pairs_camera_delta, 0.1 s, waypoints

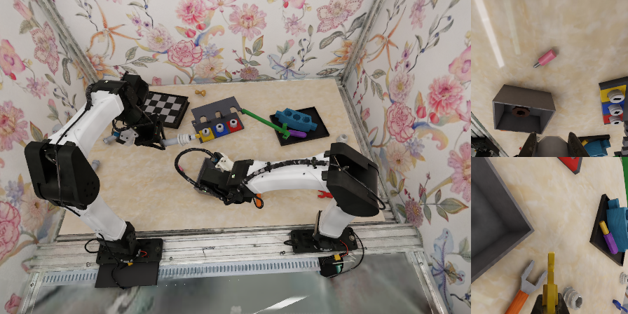R 34 48 816, 15 -24 96, 61 -74 -28, 10. L -240 -43 821, 32 49 81, -4 -85 52, 27. Camera 834, -3 -53 -85

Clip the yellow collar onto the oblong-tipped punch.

R: position x=-132 y=-35 z=+12 rotation rx=+18.2 ry=-9.2 rz=+22.8 grip=-10 | L: position x=+0 y=+0 z=+0 rotation rx=-0.2 ry=+0.0 rz=-0.1 grip=-27
